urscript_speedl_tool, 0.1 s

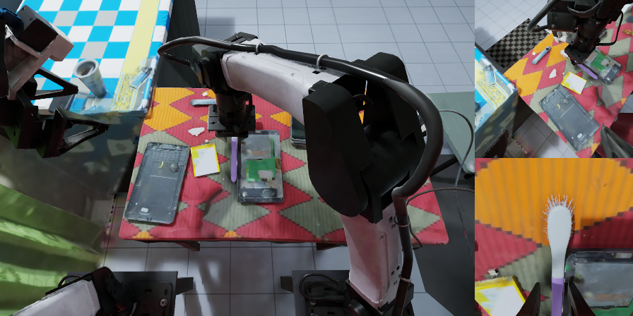R -14 524 299, 0 100 0, 100 0 1, 25. L -231 299 223, 53 71 46, 66 -1 -75, 90. Camera 552, 0 91 42, 100 0 0

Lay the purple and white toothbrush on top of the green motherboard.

speedl(in_tool([-0.005, 0.001, 0.002, 0.00, 0.00, 0.00]), a=5) # right
rq_move(186) # right
speedl(in_tool([0.000, 0.000, 0.000, 0.00, 0.00, 0.00]), a=5) # left
rq_move(0) # left
